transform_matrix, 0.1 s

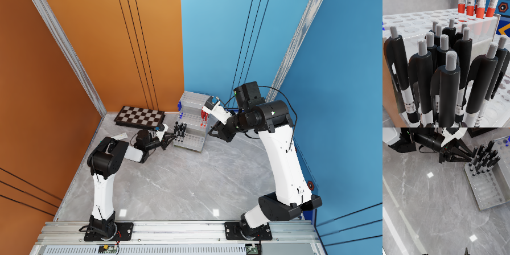R 264 -138 397, 36 56 -74, 83 -56 -3, 27. L 465 46 105, 52 -84 -13, -85 -53 5, 20. Camera -126 -55 878, 65 0 -76, 0 -100 0
right matrix: 0.434 0.826 0.361 0.264 0.604 -0.563 0.564 -0.138 0.669 -0.027 -0.743 0.397; gripper: 0.027
left matrix: 0.112 -0.847 0.519 0.465 -0.084 -0.529 -0.845 0.046 0.990 0.051 -0.130 0.105; gripper: 0.020

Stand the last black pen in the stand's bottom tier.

right matrix: 0.433 0.826 0.361 0.264 0.604 -0.563 0.564 -0.138 0.669 -0.026 -0.743 0.397; gripper: 0.028
left matrix: 0.093 -0.849 0.520 0.446 -0.075 -0.527 -0.847 0.074 0.993 0.040 -0.112 0.127; gripper: 0.019
